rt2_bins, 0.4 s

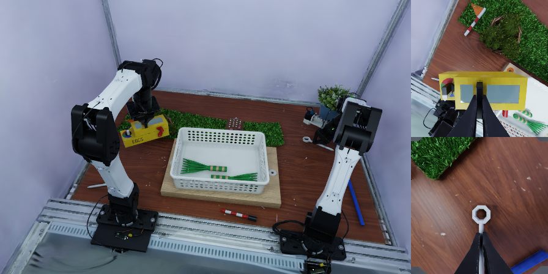R 454 -369 34, 18 34 -92, 82 -56 -5, 8. L 276 305 207, 20 15 -97, 55 -83 -2, 10. Camera -440 -13 882, 70 9 -71, 15 -99 1

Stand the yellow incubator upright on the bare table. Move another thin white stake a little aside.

0 125 135 113 141 119 178 255 118 176 73 129 125 174 255
